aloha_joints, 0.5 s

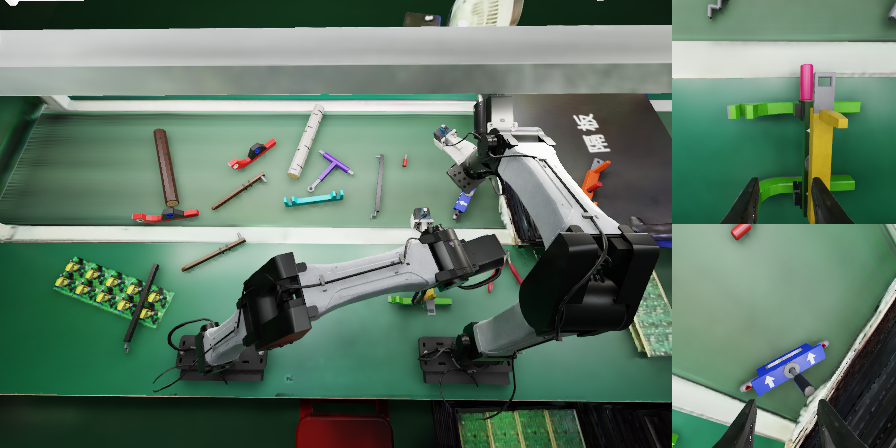R joints 0 98 77 -48 7 -41, 395 -289 137, 35 -12 -93, 57 -76 31, 45. L joints -73 127 114 -69 -15 -72, 180 -160 111, 29 -4 -96, -1 -100 4, 39. Camera 3 5 773, 38 2 -92, 1 -100 -2
[-1.274, 2.222, 1.990, -1.207, -0.270, -1.258, 0.41, 0.004, 1.715, 1.344, -0.838, 0.118, -0.707, 0.48]

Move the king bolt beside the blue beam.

[-1.196, 1.906, 1.644, -1.048, -0.262, -1.143, 0.42, 0.034, 1.835, 1.486, -1.005, 0.234, -0.870, 0.48]
